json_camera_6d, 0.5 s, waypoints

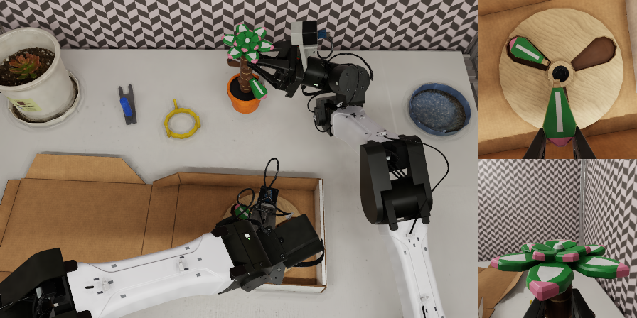R 30 -193 842, -96 -20 -18, 9 -87 48, 24. L 32 167 788, 8 11 99, 97 22 -10, 25. Camera 851, 0 -46 -89
{"right": {"position": [0.030, -0.193, 0.842], "rotation": [0.250, -0.443, -0.861, 0.090, -0.875, 0.476], "gripper": 0.024}, "left": {"position": [0.032, 0.167, 0.788], "rotation": [0.234, -0.968, 0.092, 0.969, 0.224, -0.103], "gripper": 0.025}}

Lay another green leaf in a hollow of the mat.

{"right": {"position": [0.030, -0.193, 0.843], "rotation": [0.250, -0.445, -0.860, 0.087, -0.874, 0.477], "gripper": 0.012}, "left": {"position": [0.028, 0.196, 0.810], "rotation": [0.281, -0.956, 0.088, 0.950, 0.265, -0.163], "gripper": 0.018}}
